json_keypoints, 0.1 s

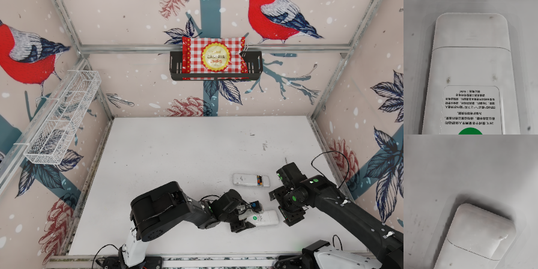R 176 -226 83, 12 11 -99, -90 -41 -15, 80. L 165 -127 17, 6 -79 -60, -100 -9 1, 54. Camera -126 70 885, 64 -1 -77, -1 -100 0
{"right": {"points": [161.9, -238.5, 201.4, 220.8, -205.3, 90.5, 131.3, -246.1, 75.4]}, "left": {"points": [157.1, -31.7, 89.5, 127.7, -130.2, 17.3, 201.8, -123.8, 16.7]}}

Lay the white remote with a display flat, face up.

{"right": {"points": [165.6, -237.7, 210.4, 228.1, -200.2, 102.6, 138.9, -242.5, 83.1]}, "left": {"points": [157.1, -31.7, 89.6, 133.8, -129.7, 17.2, 195.7, -124.4, 16.8]}}
